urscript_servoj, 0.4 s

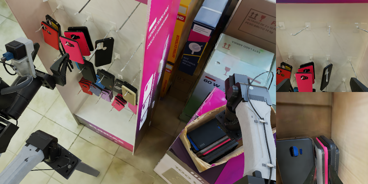R joints 22 127 116 -86 16 52, 391 -206 103, -1 -31 -95, -49 -83 27, 21. L joints 9 22 42 -21 -2 0, 225 351 352, 98 19 -2, 19 -98 -1, 92. Camera 65 -33 809, 37 24 -90, 54 -84 0
servoj([0.3809, 2.2152, 2.0165, -1.4963, 0.2824, 0.9099]) # right
rq_move(197) # right
servoj([0.1515, 0.3877, 0.7326, -0.3627, -0.0389, 0.0044]) # left
rq_move(0) # left

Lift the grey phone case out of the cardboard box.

servoj([0.3788, 2.2566, 2.0084, -1.4892, 0.2837, 0.9082]) # right
